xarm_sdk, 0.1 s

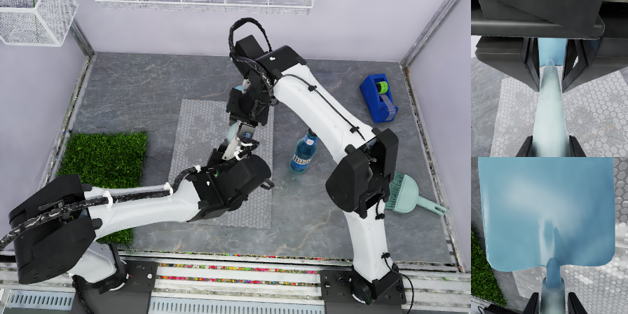R 370 23 156, 3 37 -93, -12 -92 -37, 25. L 308 33 150, 90 3 -43, -13 -94 -33, 28. Camera -32 6 790, 43 2 -90, 5 -100 0
right.set_servo_cartesian([369.9, 22.9, 156.3, -158.1, 0.7, -7.0])
right.set_gripper_position(232)
left.set_servo_cartesian([307.8, 33.1, 149.6, -142.6, -57.4, -40.4])
left.set_gripper_position(252)

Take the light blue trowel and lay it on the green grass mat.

right.set_servo_cartesian([370.1, 23.6, 157.5, -158.1, 0.8, -7.3])
right.set_gripper_position(454)
left.set_servo_cartesian([307.1, 35.4, 146.3, -141.8, -56.2, -40.9])
left.set_gripper_position(0)
